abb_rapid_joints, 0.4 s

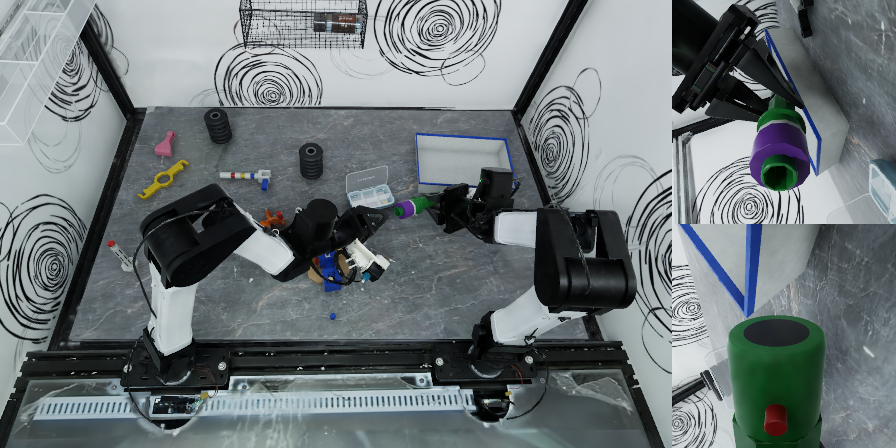R joints -4 86 30 15 -34 80, 355 -234 86, 66 51 -55, -59 -11 -80, 26. L joints -53 112 43 55 7 109, 282 -108 121, 48 -85 -22, 15 32 -93, 30. Camera -196 20 860, 53 -4 -85, -3 -100 3
T_ROB_R: MoveAbsJ [-3.8,86.2,30.0,14.5,-34.2,79.8], vmax, fine, tool0;
T_ROB_R: g_MoveTo 25.9;
T_ROB_L: MoveAbsJ [-53.3,111.9,43.4,55.4,6.9,109.3], vmax, fine, tool0;
T_ROB_L: g_MoveTo 30.2;

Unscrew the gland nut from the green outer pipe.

T_ROB_R: MoveAbsJ [-3.9,86.1,30.0,13.9,-34.2,79.3], vmax, fine, tool0;
T_ROB_R: g_MoveTo 13.5;
T_ROB_L: MoveAbsJ [-53.8,118.1,52.2,52.8,7.2,110.4], vmax, fine, tool0;
T_ROB_L: g_MoveTo 30.1;
